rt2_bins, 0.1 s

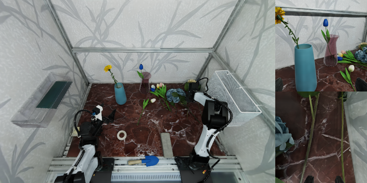R 477 -443 76, 41 -46 -79, -17 -89 43, 25. L 289 243 240, 88 -46 11, -46 -89 0, 94. Camera -104 56 882, 64 -1 -77, -1 -100 0

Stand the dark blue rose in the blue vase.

0 129 125 127 125 136 123 186 128 128 128 128 128 128 1
